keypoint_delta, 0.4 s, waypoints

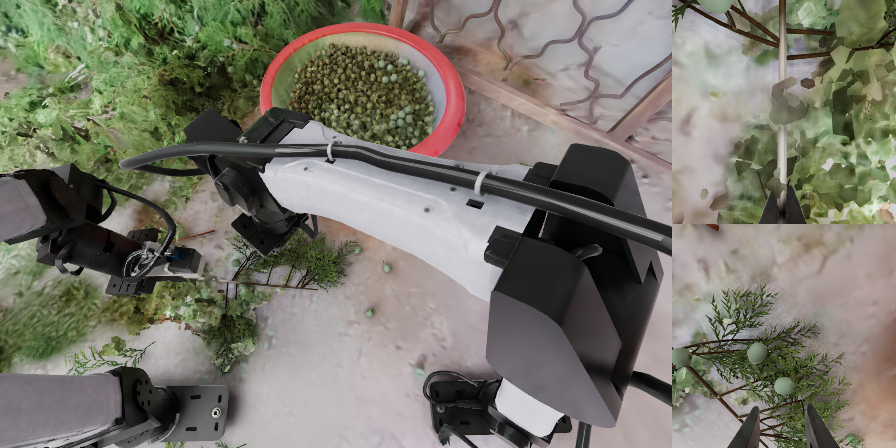R -87 485 195, -12 99 11, 64 0 76, 27. L -259 547 140, 42 91 -5, -9 -2 -100, 3. Camera 571, 1 92 40, 100 -2 0

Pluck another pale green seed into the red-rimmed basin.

R500503501497499495503500502 L500500500501500504500500495
